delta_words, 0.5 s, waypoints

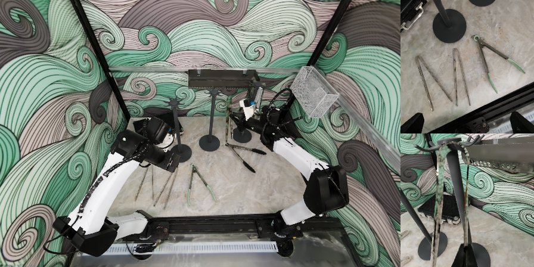R 165 550 587, -72 18 67, 69 11 71, 2. L -130 567 344, 16 92 37, 92 0 -40, 94. Camera 865, 1 76 65, 100 -1 0

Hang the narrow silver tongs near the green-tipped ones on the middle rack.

R left 10 up 43 away 25 tipaway 15 ccw 6 tipleft 3 close 2 L left 1 away 1 tipaway 0
